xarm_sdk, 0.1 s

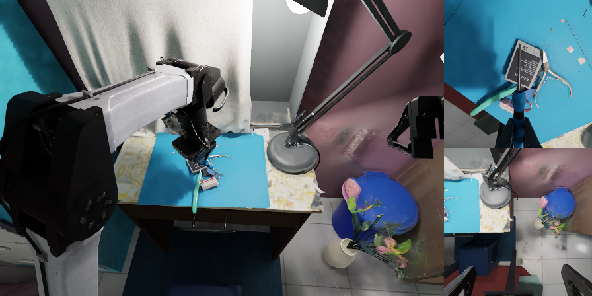R 273 -270 321, 47 1 -88, 0 -100 -1, 95. L 384 84 84, -2 0 -100, 78 -63 -1, 13. Camera 62 -7 570, 59 7 -80, 7 -100 -3
right.set_servo_cartesian([272.8, -269.9, 320.8, -179.3, -27.8, -0.2])
right.set_gripper_position(850)
left.set_servo_cartesian([384.3, 83.9, 83.7, -179.3, 0.9, 50.9])
left.set_gripper_position(112)

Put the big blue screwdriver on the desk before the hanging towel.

right.set_servo_cartesian([272.7, -269.9, 320.8, -179.2, -27.8, -0.2])
left.set_servo_cartesian([393.7, 149.3, 110.3, -180.1, -3.2, 34.3])
left.set_gripper_position(0)
